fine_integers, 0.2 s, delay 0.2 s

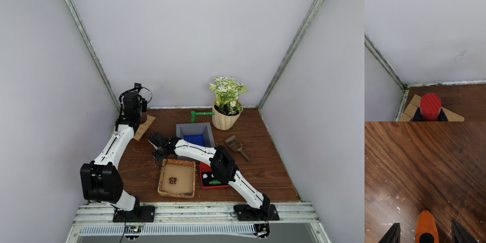R 314 201 61, 34 34 -88, 71 -70 1, 61. L 499 304 347, 96 15 -25, 8 -96 -27, 17. Camera -121 62 873, 65 0 -76, -1 -100 -1
31426,20067,6105,-26497,-11145,-6808,6097,49862,30416,34744,-22883,1484,-17304,1734

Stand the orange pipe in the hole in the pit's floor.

31436,20145,6100,-26418,-11238,-6803,841,49862,30404,34754,-22874,1489,-17304,0
